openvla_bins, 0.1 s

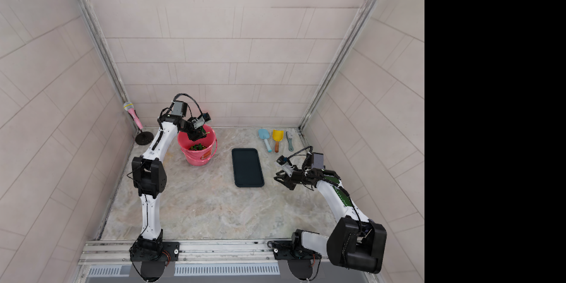R 316 170 844, -55 12 83, -63 58 -51, 26. L -52 -53 922, 61 14 78, -34 -85 41, 60. Camera 892, 0 -65 -76

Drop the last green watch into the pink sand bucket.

128 127 128 128 128 128 72 128 128 128 128 128 128 136
